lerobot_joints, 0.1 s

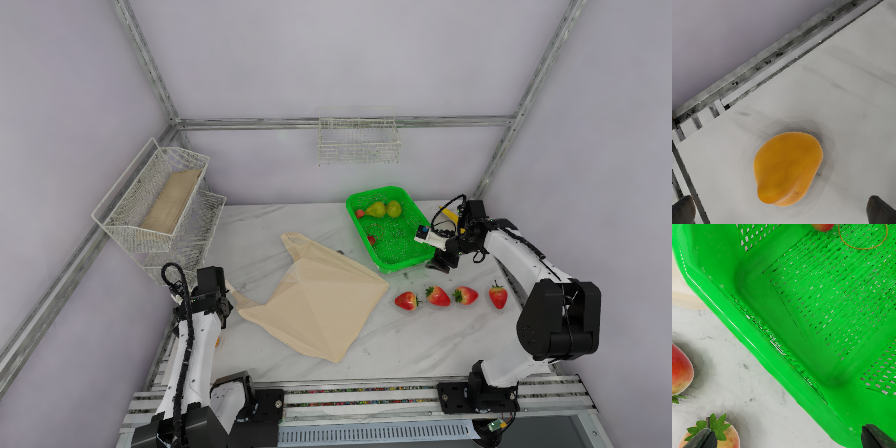R joints 0 92 73 -51 -21 -63, 366 -247 147, 33 35 -88, 89 -43 16, 77. L joints 14 57 40 -52 -30 -35, 181 436 123, 18 56 -81, 83 -52 -18, 91. Camera -123 75 860, 66 -2 -75, -3 -100 0
{"right_j1.pos": -0.4, "right_j2.pos": 92.3, "right_j3.pos": 73.4, "right_j4.pos": -50.7, "right_j5.pos": -20.5, "right_j6.pos": -63.2, "right_grip.pos": 83, "left_j1.pos": 14.4, "left_j2.pos": 56.7, "left_j3.pos": 40.1, "left_j4.pos": -52.4, "left_j5.pos": -30.0, "left_j6.pos": -35.1, "left_grip.pos": 99}

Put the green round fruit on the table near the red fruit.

{"right_j1.pos": 3.5, "right_j2.pos": 97.4, "right_j3.pos": 80.0, "right_j4.pos": -43.6, "right_j5.pos": -14.2, "right_j6.pos": -57.7, "right_grip.pos": 84, "left_j1.pos": 14.4, "left_j2.pos": 56.7, "left_j3.pos": 40.1, "left_j4.pos": -52.4, "left_j5.pos": -30.0, "left_j6.pos": -35.1, "left_grip.pos": 100}
